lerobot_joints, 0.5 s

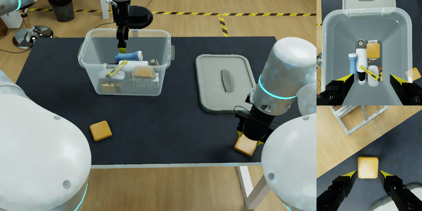R joints -124 75 -41 124 -82 57 -24, 539 -285 48, 0 0 -100, 55 83 0, 54. L joints 107 48 -2 81 78 4 -28, 857 146 199, 0 0 -100, -100 6 0, 81. Camera 53 44 795, 65 -2 -76, -2 -100 1
{"right_j1.pos": -124.1, "right_j2.pos": 74.6, "right_j3.pos": -40.5, "right_j4.pos": 124.2, "right_j5.pos": -82.0, "right_j6.pos": 56.6, "right_j7.pos": -24.1, "right_grip.pos": 66, "left_j1.pos": 107.0, "left_j2.pos": 48.2, "left_j3.pos": -2.2, "left_j4.pos": 80.8, "left_j5.pos": 78.1, "left_j6.pos": 3.5, "left_j7.pos": -28.5, "left_grip.pos": 99}

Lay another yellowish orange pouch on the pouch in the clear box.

{"right_j1.pos": -124.1, "right_j2.pos": 74.6, "right_j3.pos": -40.5, "right_j4.pos": 124.2, "right_j5.pos": -82.0, "right_j6.pos": 56.6, "right_j7.pos": -24.1, "right_grip.pos": 66, "left_j1.pos": 110.3, "left_j2.pos": 60.5, "left_j3.pos": -4.5, "left_j4.pos": 97.9, "left_j5.pos": 76.8, "left_j6.pos": 5.0, "left_j7.pos": -14.7, "left_grip.pos": 100}
